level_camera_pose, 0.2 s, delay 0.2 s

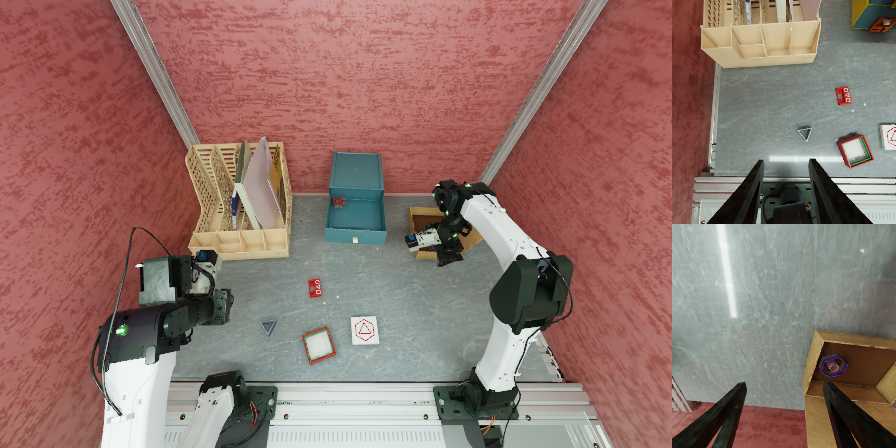R 317 660 417, 1 100 -3, -10 3 99, 78. L -263 565 224, 0 86 51, 100 0 1, 48. Camera 799, 1 78 63, 100 -1 0
R579665354501600497490503599078 L434641306500586551600500501048

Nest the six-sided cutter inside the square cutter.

R592667366501600496495504600077
